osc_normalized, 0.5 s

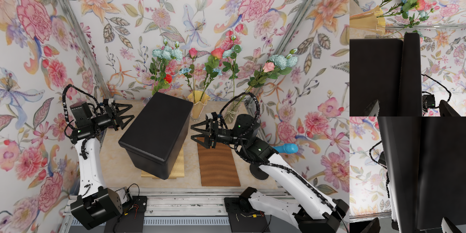R 194 -15 389, 20 97 -11, -5 -10 -99, 66. L 297 259 392, 53 -85 -6, 0 -7 100, 67. Camera -127 67 878, 64 -1 -77, 0 -100 1

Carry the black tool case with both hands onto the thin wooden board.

[0.019, 0.044, 0.009, 0.003, 0.003, -0.014, -0.31, -0.019, -0.047, 0.005, -0.001, -0.004, -0.031, -0.32]
